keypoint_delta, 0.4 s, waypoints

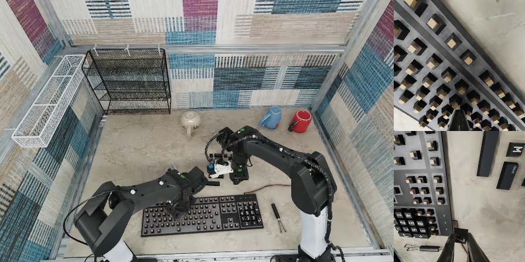R 139 817 406, 0 99 -13, 0 13 99, 15. L -72 870 298, -1 100 -3, 66 3 75, 0. Camera 899, -1 78 63, 100 2 0

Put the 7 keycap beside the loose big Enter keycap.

R490514602501505538503497509 L503517502504500503504501504
